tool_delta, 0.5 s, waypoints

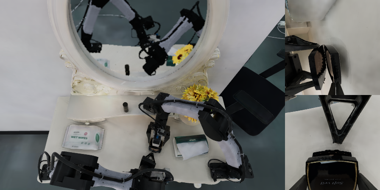R 82 883 224, -16 74 -65, -97 1 25, 67. L 55 886 161, 34 53 78, -20 85 -49, 0. Camera 928, 1 87 49, 100 -1 0

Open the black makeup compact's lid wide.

R501500499500500500459 L504490497504500499500
